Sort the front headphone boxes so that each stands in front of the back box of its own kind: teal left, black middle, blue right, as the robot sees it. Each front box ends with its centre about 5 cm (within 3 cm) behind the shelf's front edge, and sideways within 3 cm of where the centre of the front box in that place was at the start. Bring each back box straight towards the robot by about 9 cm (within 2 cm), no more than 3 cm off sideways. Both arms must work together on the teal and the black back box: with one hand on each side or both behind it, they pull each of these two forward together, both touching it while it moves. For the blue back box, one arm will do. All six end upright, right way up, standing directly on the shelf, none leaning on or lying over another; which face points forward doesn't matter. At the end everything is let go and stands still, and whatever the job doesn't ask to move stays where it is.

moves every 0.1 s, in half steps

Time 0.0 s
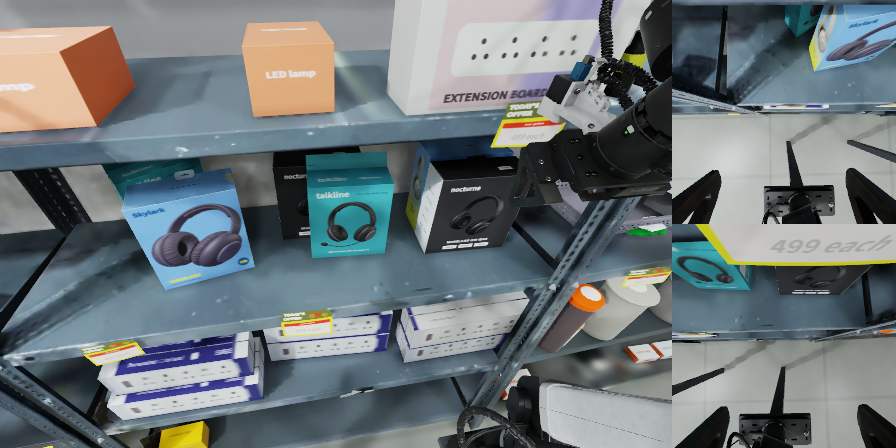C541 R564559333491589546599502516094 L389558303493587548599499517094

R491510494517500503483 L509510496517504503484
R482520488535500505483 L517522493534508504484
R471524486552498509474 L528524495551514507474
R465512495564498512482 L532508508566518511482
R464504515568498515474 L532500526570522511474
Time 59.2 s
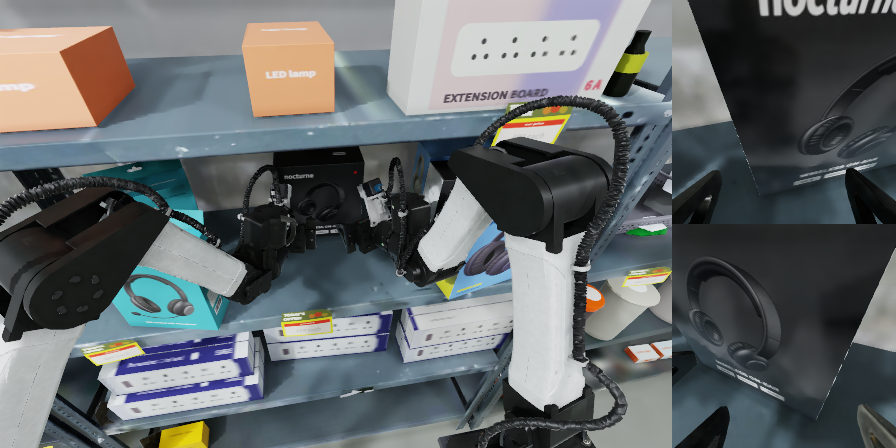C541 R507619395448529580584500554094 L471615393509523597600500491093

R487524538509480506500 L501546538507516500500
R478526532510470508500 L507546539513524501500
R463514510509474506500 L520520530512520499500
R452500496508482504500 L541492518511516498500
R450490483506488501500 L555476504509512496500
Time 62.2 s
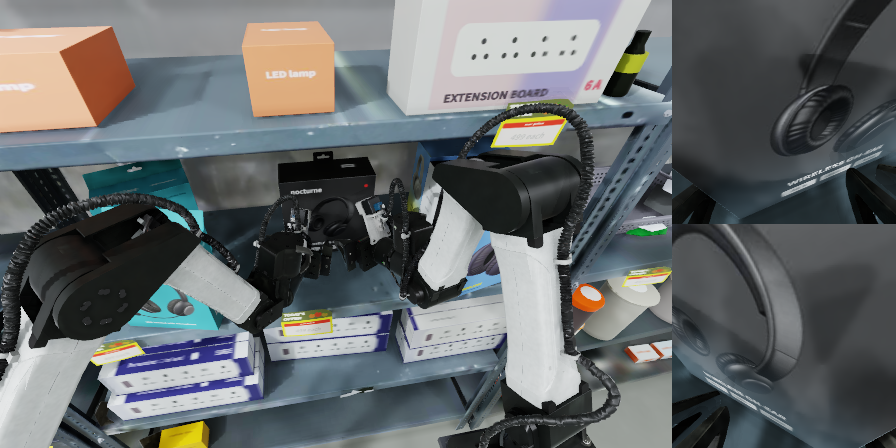C541 R506624386443527578581499559094 L481623382516525595598506482094

R494474430507484507500 L545462424505518489500
R489472440506484508500 L539460440505516489500
R483472453504484507500 L534456453505514487500
R479470468504484507500 L526454470505514487500
R478470474504484507500 L523454480505512487500
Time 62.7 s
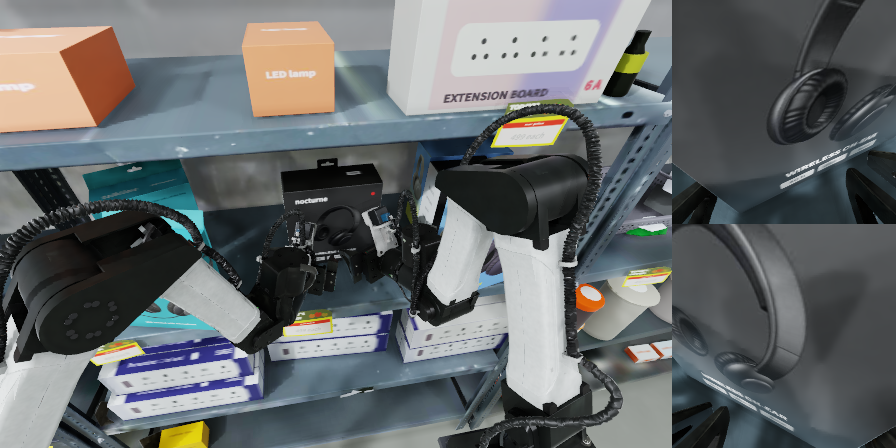C541 R509624379443526578581499559094 L483625374518526595598506479094

R494472484504486507500 L503456486507512488500
R512474492504486507500 L483460490507512488500
R531474499504486507500 L464462490507512488500
R548476506506488506500 L447464500507510488500
R543478507507492503500 L448464506508504490500
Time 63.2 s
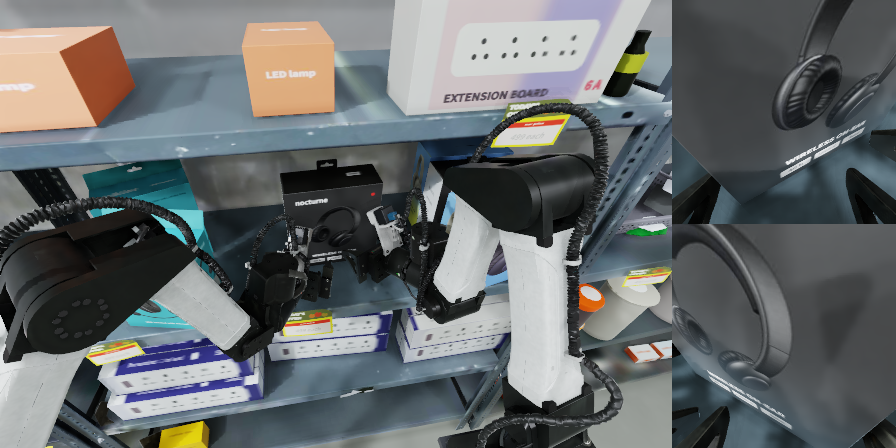C541 R510623379436524573576502565094 L482626371526526593596503472094

R537482509506498501500 L453462510509500492500
R528488505 L458456513510496493500
R528490505503506498500 L460458512508494494500
R533480502502514496500 L454450507508490497500
R537468497502522496500 L450440500508488497500
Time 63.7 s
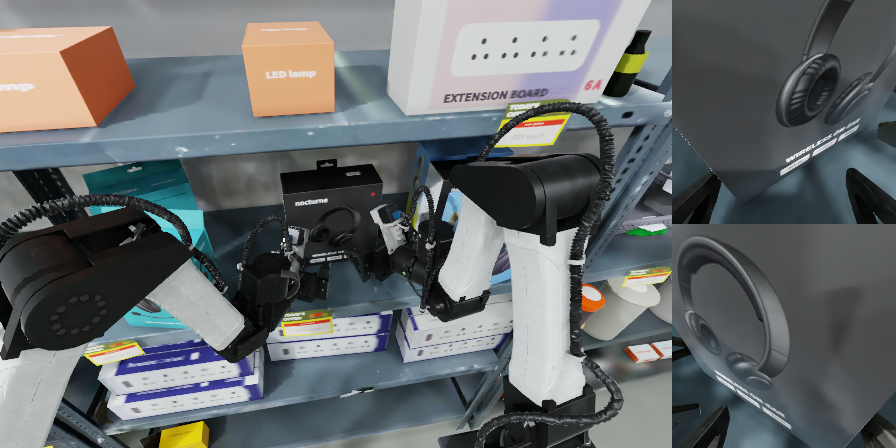C541 R511621378433521571573502568094 L482625370530525592595501468094

R537456480499528496500 L444426489509486496500
R538454470497532495500 L443420480508486497500
R536476461491526494500 L441432470506486498500
R539496462487520495500 L440448461503486501500
R554522473484514494500 L441472455499486503500
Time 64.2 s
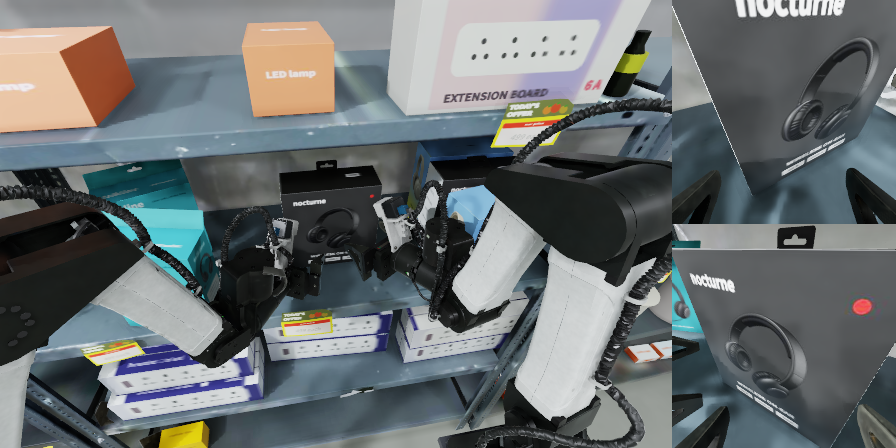C541 R511609370436517575576498565094 L479615365532522592595499468094

R564534481484508494500 L438488455499486503500
R560536493484510494500 L440490475499484503500
R549526498488510493500 L444484492503482501500
R532520498491508494500 L451470506506482498500
R531520499491508494500 L452468508508482497500
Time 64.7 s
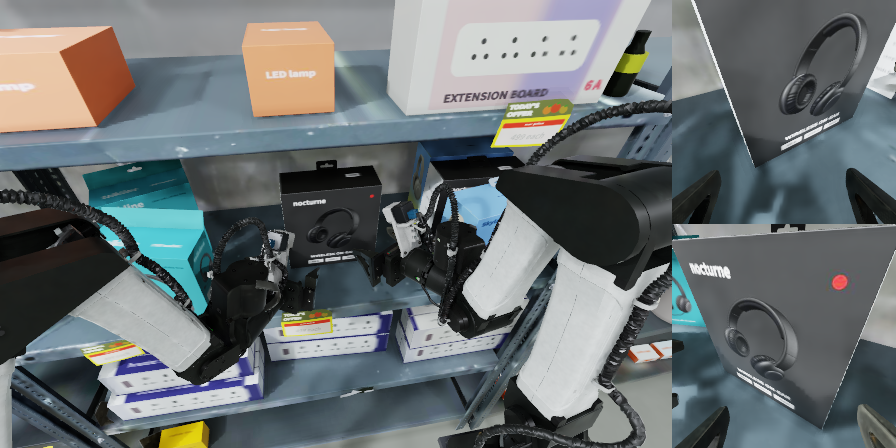C541 R514611368436519574575500566094 L477617359533526591594501466094

R531520499491510494500 L454470507507482496500
R532520500491510494500 L454470507507482496500
R527518501492510496500 L460472508507484496500
R519512504495508496500 L471480507505488497500
R511508502496506498500 L478492507502492499500
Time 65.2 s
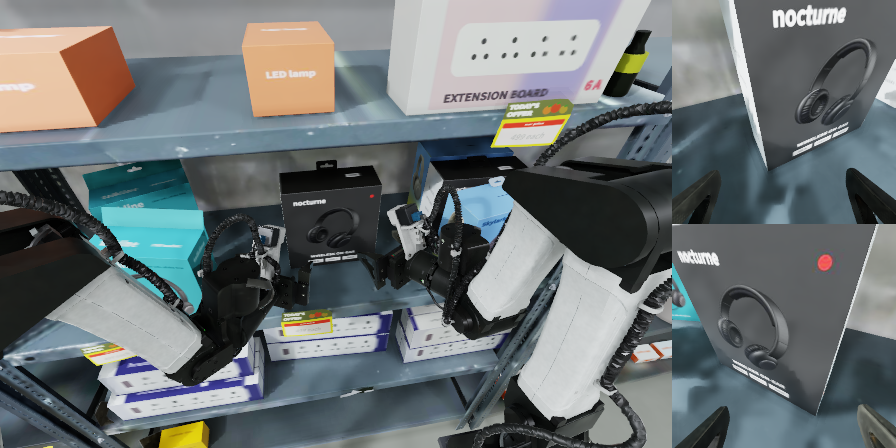C541 R517613367438523575577501564094 L473613359527522594596501472094

R507504503 L488502503
R507500503 L496504501
R505500504
R504500502
hold
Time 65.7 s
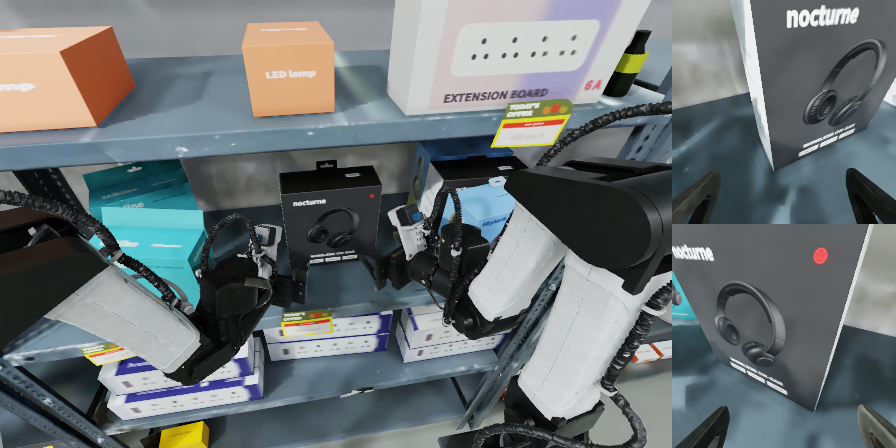C541 R518614367439524575578501563094 L472613359526522594596501473094

hold
hold
hold
hold
R500496486495500496500 L511498495500506500500
R499494469490500492500 L520494491500508500500
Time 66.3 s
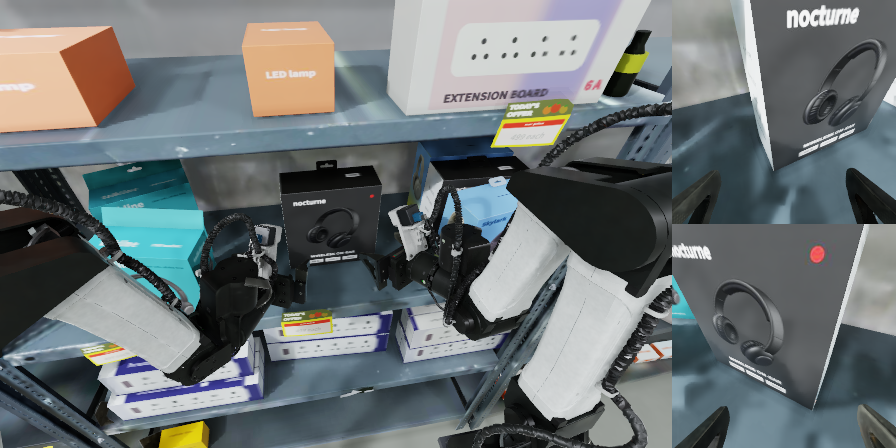C541 R519613367440525576578501562094 L472613359526522594596501473094

R500492457486500490500 L528492488500512500500
R500504450481500486500 L536490485500514500500
R499524445474498483500 L539492483500516500500
R504536442471500481500 L547494480501520502500
R510540443471500481500 L552494480499522503500
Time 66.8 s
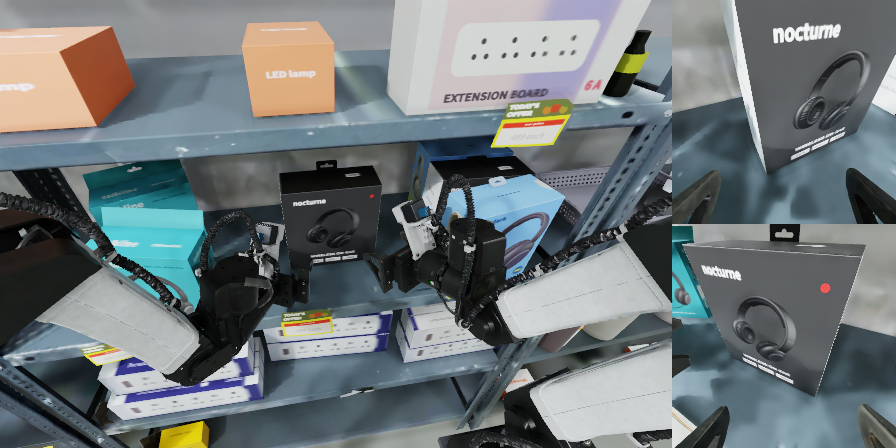C541 R519607360442529576579500561094 L474611358528521594596500471094

R511540442471500481500 L553494481499522503500
R514540442471502481500 L554490483501522502500
R516538441471502481500 L555490485502522503500
R520538441471502481500 L557488488502524503500
R526538442471504481500 L559486491502524503500
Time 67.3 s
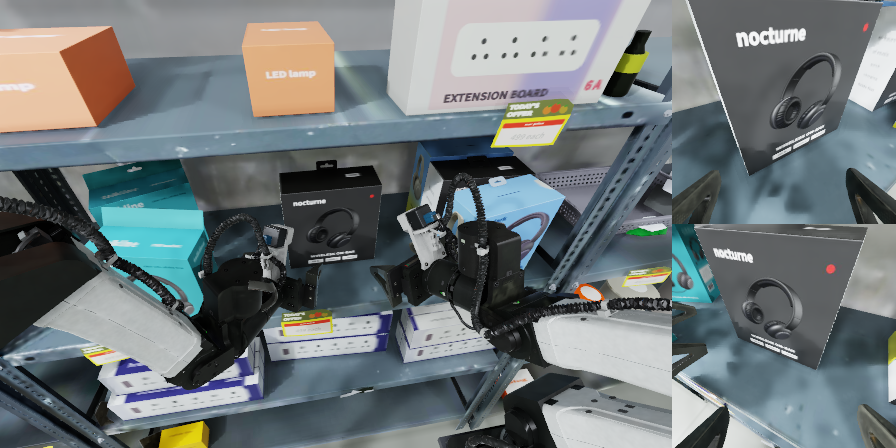C541 R522606351445538574580499559094 L479610356536520591593499463094

R529536442471506481500 L562484492502524503500
R533530444472506483500 L564486491502526503500
R539524447473510485500 L565488490503526505500
R544516451475512488500 L567490491503528505500
R554504454478518488500 L571492491503528505500
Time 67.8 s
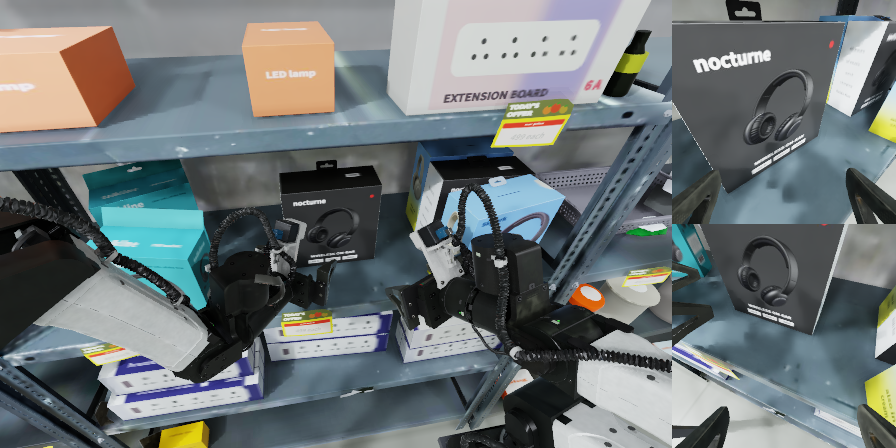C541 R529609340453551572583499555094 L487606356546517587589498454094

R562494456479524490500 L574496491502530506500
R585486462481538493500 L583498490502534506500
R603484467481548496500 L590504490502538506500
R630480478486566500500 L600508491500544507500
R644476485489578502500 L608518488500548507500
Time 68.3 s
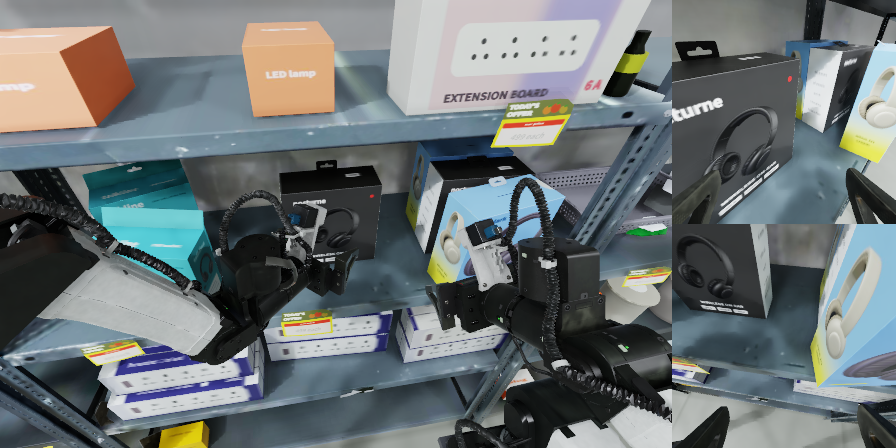C541 R549604337479554581596498527094 L498598356559511580580497440094

R652468497499584506500 L611526486499550510500
R653460508506586506500 L611530483499550510500
R650452519517578503500 L609528482499550510500
R647440532524570500500 L608528481499548510500
R636428541533558495500 L598530480499546510500
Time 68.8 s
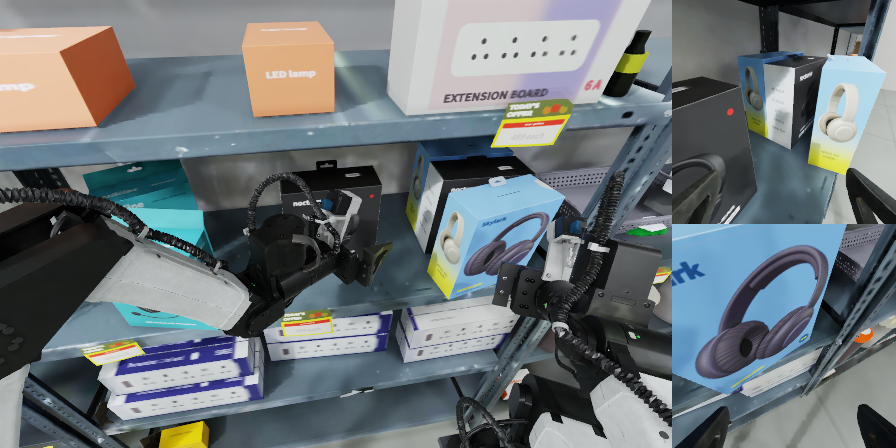C541 R578603337522555581597498474094 L513595357575507566566498425094

R621422547537546490500 L588536480497542509500
R606420549540534485500 L579540478497538509500
R602422547539530483500 L573542480497536509500
R597426543538526482500 L569540480497534509500
R593430541537524483500 L566540480497532509500
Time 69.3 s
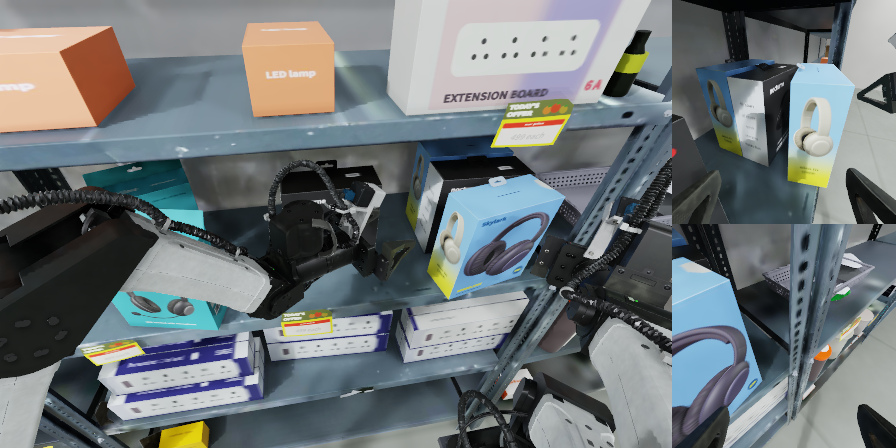C541 R600597343546543578586498449094 L524592357585504552552499415094

R591432538537522480500 L563540479497530509500
R588432535537520480500 L563542479498530508500
R582432532536516478500 L561544480497528509500
R577432528534514479500 L559546480497528509500
R550434524531508482500 L566548487497522509500
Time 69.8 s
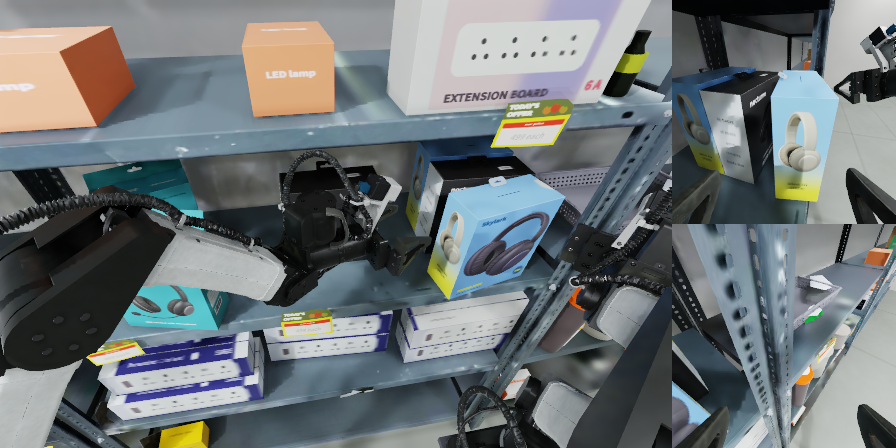C541 R617594347560530574578498437094 L532589357591502541541499409094

R528438520526504485500 L579552495497518509500
R511444517521500488500 L588558501496514512500
R508456512516500492500 L589562503495512513500
R505466511512500497500 L564564498493510514500
R505470511511500498500 L540566495493506514500
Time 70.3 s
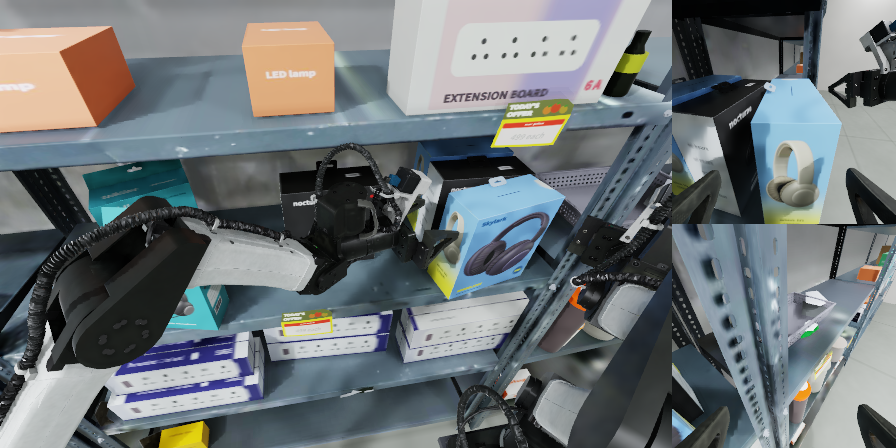C541 R619590348562522575577498436094 L544588360593501537537499407094

R504476509509500499500 L523566492493504514500
R506478508508500497500 L522560493496504512500
R504482507 L522558493496506512500
R503488505 L522556493496506512500
R501494502 L518552490497504509500
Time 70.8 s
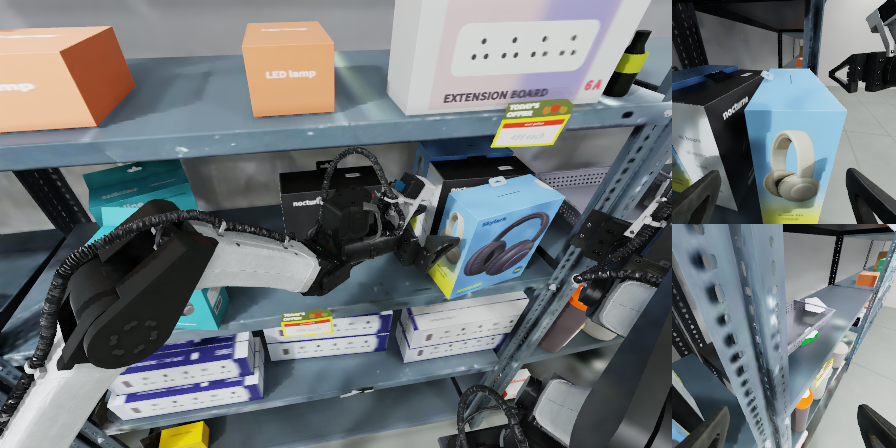C541 R620587349563519576577500436094 L545592360593504536536499407094

L511536491497504507500
L507514496
L502496499
L499490503
L498492501
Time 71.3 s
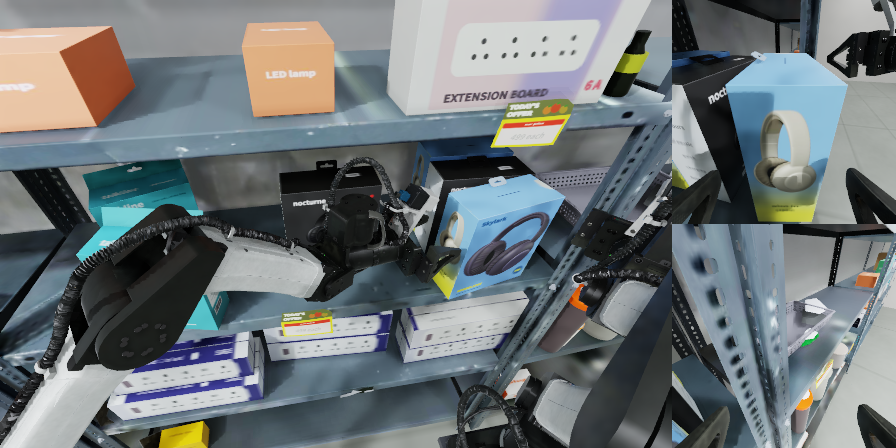C541 R620586349563518576577500436094 L546597358593508535535499406094

L498494501
L498494501
L498494501
L500496500
L500496500
L500494500
L507494503
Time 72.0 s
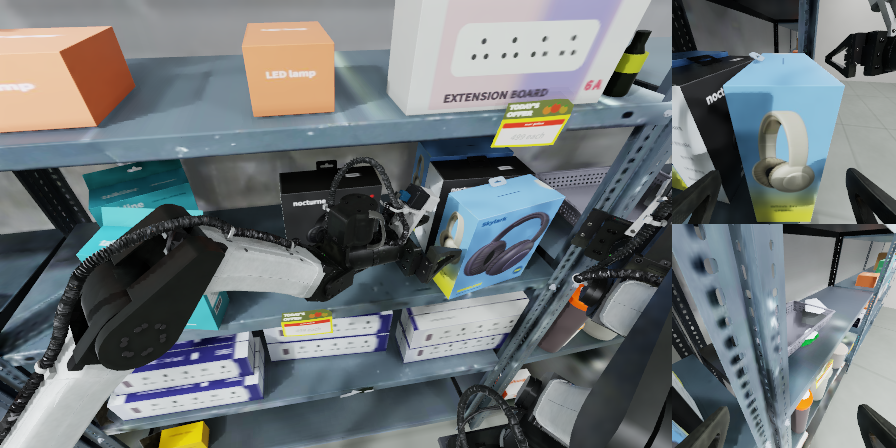C541 R620586349563518576577500436094 L547597358594508534534499406094

L515494504
L519498507
L520512508
L521524505496500505500
L524530503494500506500
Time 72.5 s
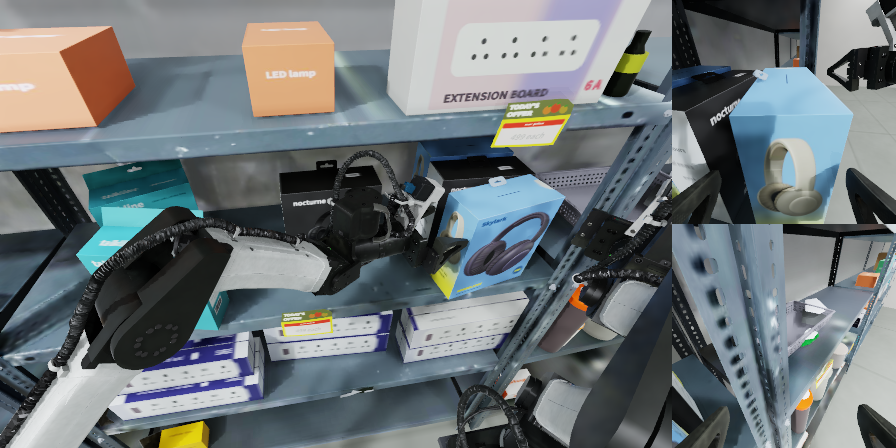C541 R620586349563518576577500436094 L550593361594504534534501406094

L528530503493500507500
L534530504494500506500
L541530506494498506500
L543532510493498507500
L545534513491496508500
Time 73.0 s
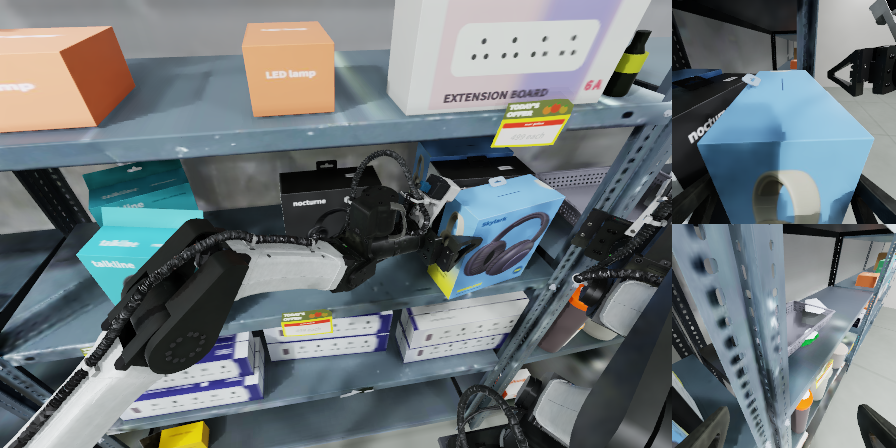C541 R620586349563518576577500436094 L556594362595502533533501405094

L545532513491496508500
L531534510491496508500
L517536508491494511500
L506538506491494511470
L502532506491492508470
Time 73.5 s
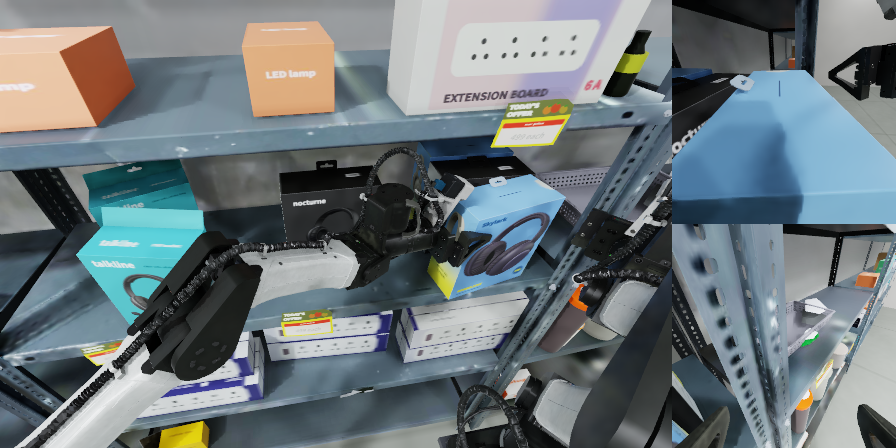C541 R620586349563518576577500436094 L562594363595504531531501405081

L502528506493492507484
L501528504494494506489
L501528504493494507489
L501528504494494506489
L501500504494494506490
L501472504494496506490
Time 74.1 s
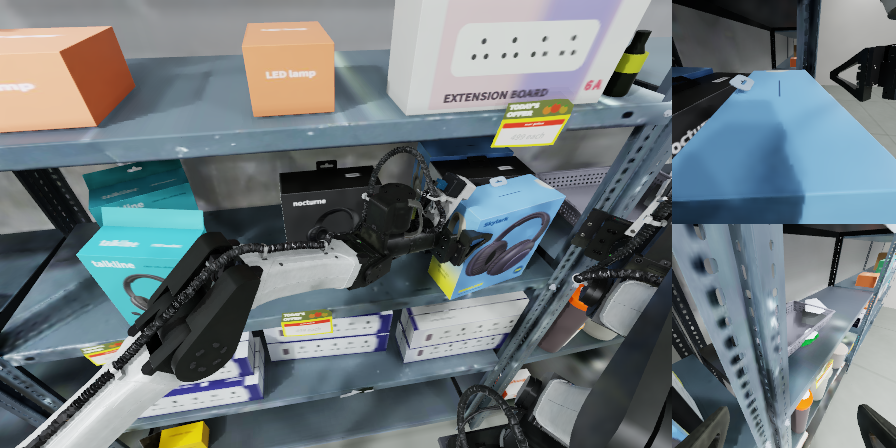C541 R620586349563518576577500436094 L563594363594505533533500406076

L498450504494496506490
L495432503
L492436503
L491440501
L491442501
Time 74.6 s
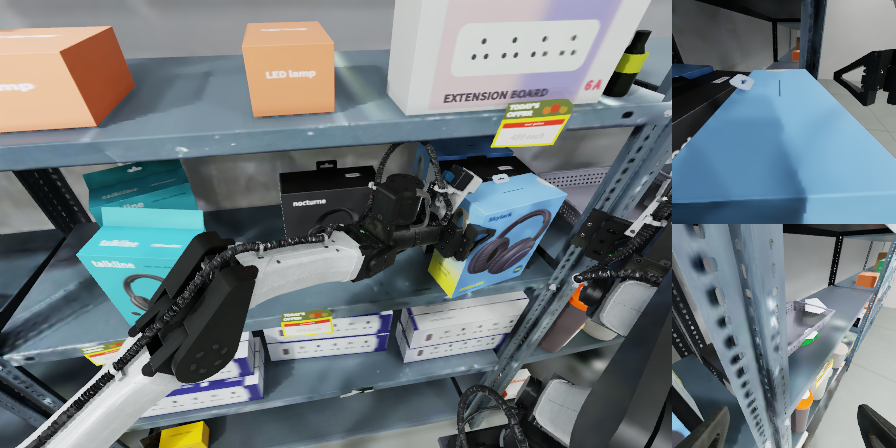C541 R620587349563518576577500436094 L563592364594510534534499406076

L490444499
L490444499
L492446498
L492448498504500495490
L494452499504502492490
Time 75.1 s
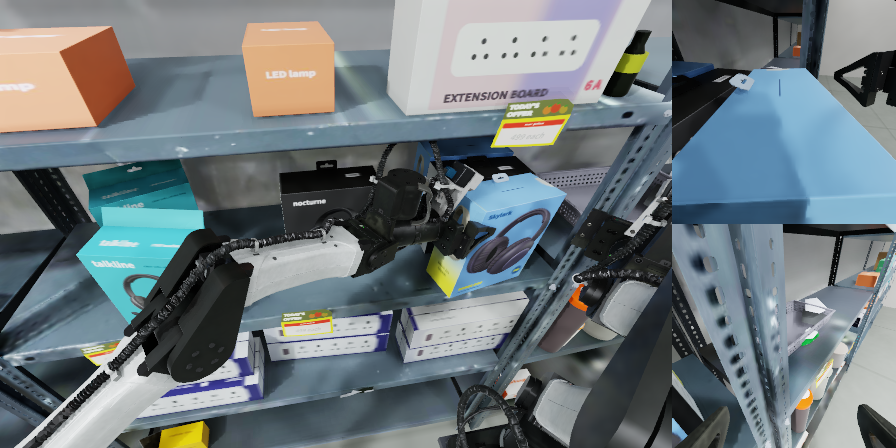C541 R620587349563519576577500436094 L563592364593513534534498406076

L496454498506502491490
L501458497508502490490
L501458497508502490490
L501460497509502489490
L502460499508500490490
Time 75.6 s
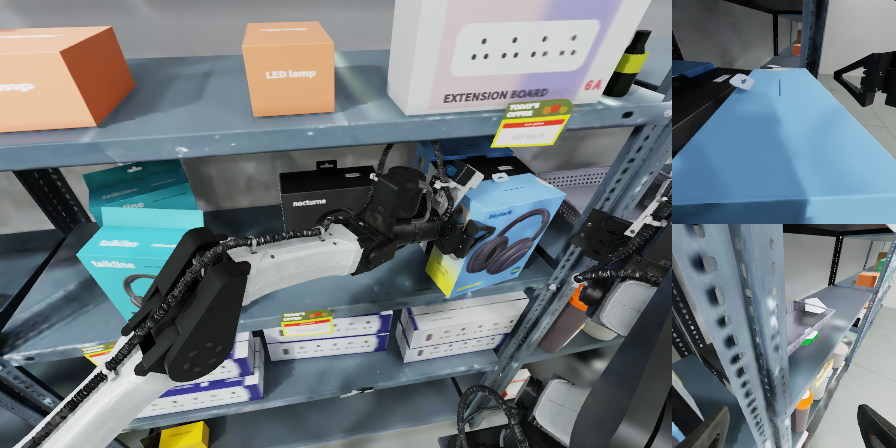C541 R620587349563519576577500436094 L563591363593514534535497406076

L502460499508502490490
L502462499509502489490
L502462499509500489490
L484466484508496490490
L467472472506492491490
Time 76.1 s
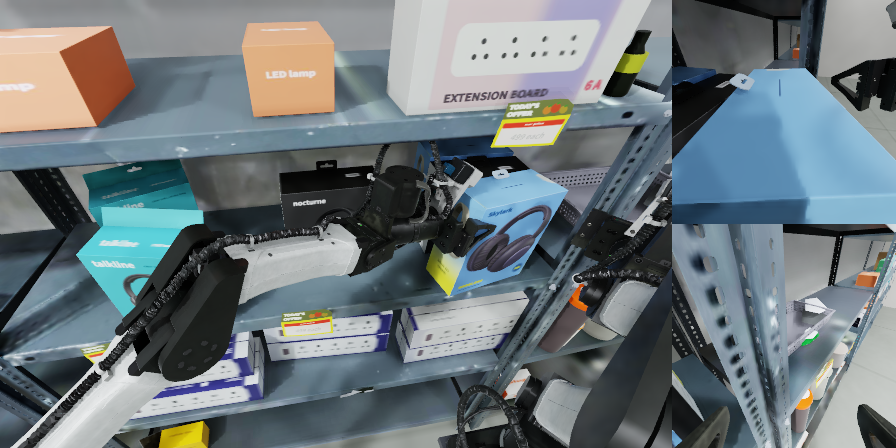C541 R620587349563519576577500436094 L561589362593512534535498406076

L444482460506484494490
L438484458507478493490
L428488450509472492490
L423490443509468492490
L407492440509460492490
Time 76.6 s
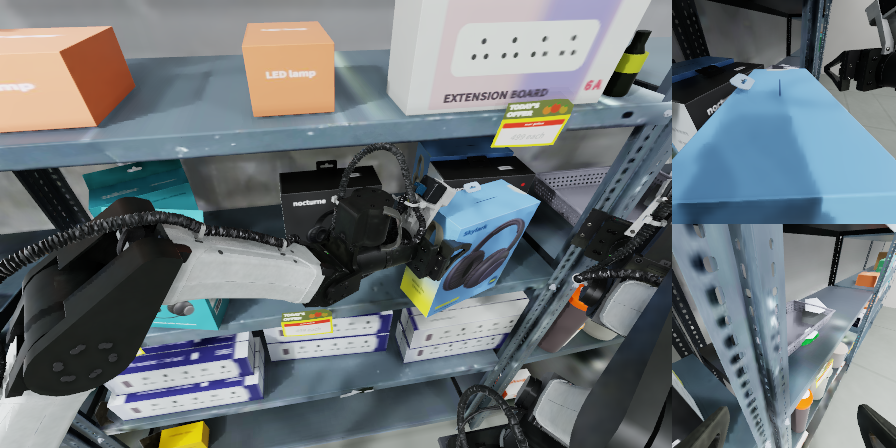C541 R620587349563519576577500436094 L545590350588513545546499411076

L395492441509454492490
L382492442509446492490
L373492448508440490490
L365494453506434491490
L360500457507432493490
